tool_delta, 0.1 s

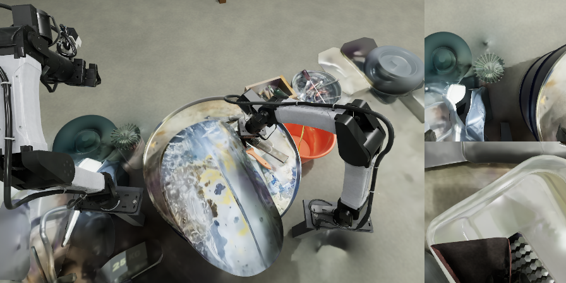R 138 797 476, -21 96 20, 97 18 16, 18. L -376 519 494, 1 88 48, 100 2 -5, 92. Camera 1253, 1 87 49, 100 -2 0

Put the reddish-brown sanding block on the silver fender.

R502501500500500498492
